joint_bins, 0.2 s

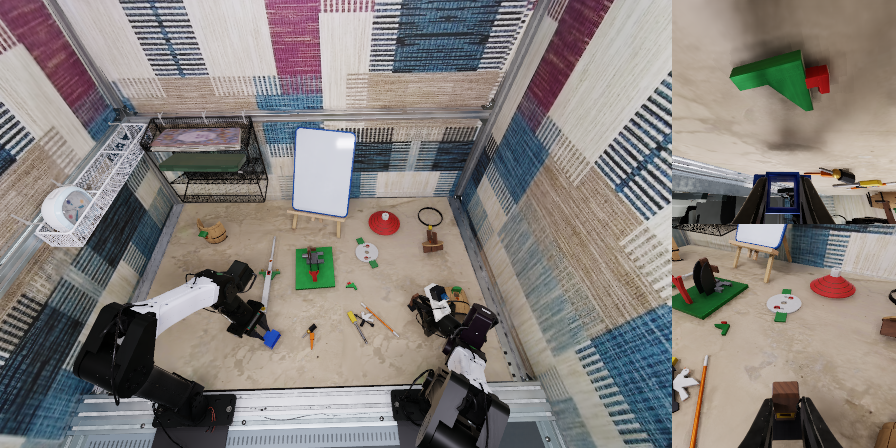R joints -35 58 8 10 -58 -36, 250 -309 81, 82 46 -35, 49 -87 0, 17. L joints -21 89 49 -53 29 -81, 182 148 43, -24 -44 -86, 88 -48 0, 24. Camera -107 -65 902, 62 -1 -78, -2 -100 -1

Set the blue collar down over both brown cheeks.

129 128 128 127 128 128 0 129 128 129 129 127 128 0
